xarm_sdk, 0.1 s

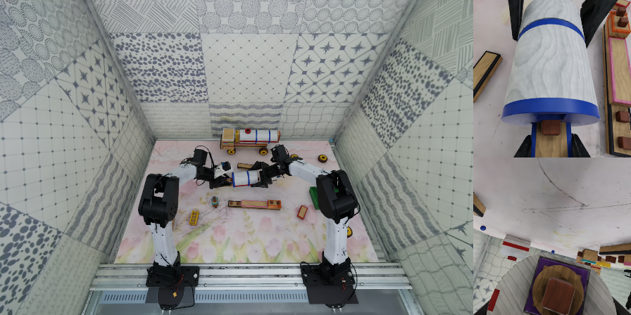R 409 -26 86, 7 80 -60, -96 -10 -25, 76. L 395 96 81, 9 -80 -59, -99 -12 1, 31. Camera -112 59 894, 63 -1 -78, -1 -100 0
right.set_servo_cartesian([408.9, -26.0, 86.1, -157.4, 49.3, -66.4])
right.set_gripper_position(737)
left.set_servo_cartesian([395.1, 95.8, 81.4, 178.9, -54.0, -82.1])
left.set_gripper_position(305)

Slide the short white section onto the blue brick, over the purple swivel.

right.set_servo_cartesian([407.4, -26.1, 85.1, -157.9, 49.5, -66.8])
right.set_gripper_position(850)
left.set_servo_cartesian([394.7, 95.8, 80.6, 178.8, -54.0, -81.5])
left.set_gripper_position(0)
